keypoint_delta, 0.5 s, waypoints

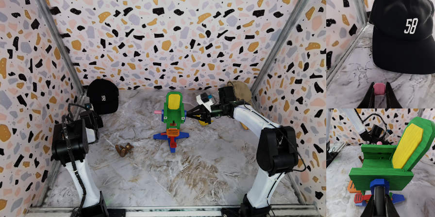R 145 651 528, -96 26 2, 2 -1 100, 13. L -381 831 634, -26 48 84, 96 1 29, 15. Camera 867, 2 76 65, 100 -3 0

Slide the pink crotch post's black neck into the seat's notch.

R500500500500500513500500486 L539396505499507493527507504
